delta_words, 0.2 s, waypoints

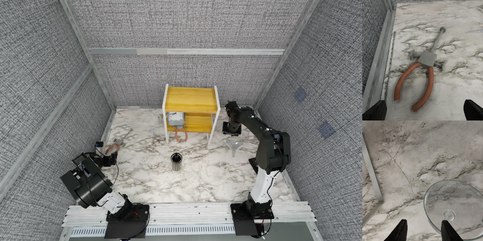R 303 761 538, 5 98 18, 98 -2 -21, 40. L -419 810 432, 6 50 86, 100 -1 -6, 92. Camera 882, 1 76 65, 100 -1 0

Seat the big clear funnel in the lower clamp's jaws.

R down 1 near 11 tipnear 8 ccw 1 tipleft 2 close 1 L right 0 open 1
